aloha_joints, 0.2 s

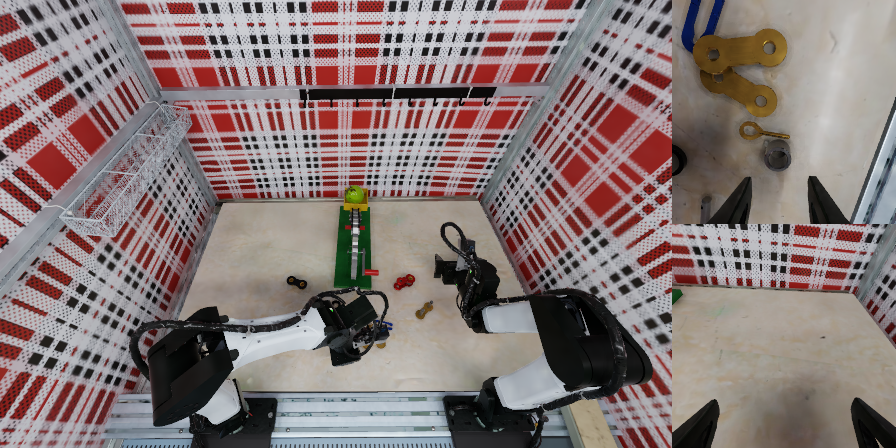R joints 1 93 21 52 6 -3, 394 -314 99, 94 -8 -34, -6 -100 7, 93. L joints -61 93 54 -38 5 19, 141 23 50, 3 -23 -97, -99 -17 1, 39. Camera -50 52 806, 64 0 -77, -1 -100 -1
[-1.058, 1.624, 0.937, -0.659, 0.082, 0.331, 0.42, 0.025, 1.630, 0.369, 0.911, 0.104, -0.048, 1.00]

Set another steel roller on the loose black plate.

[-1.064, 1.658, 0.930, -0.620, 0.069, 0.327, 0.35, 0.025, 1.630, 0.369, 0.911, 0.104, -0.048, 1.00]
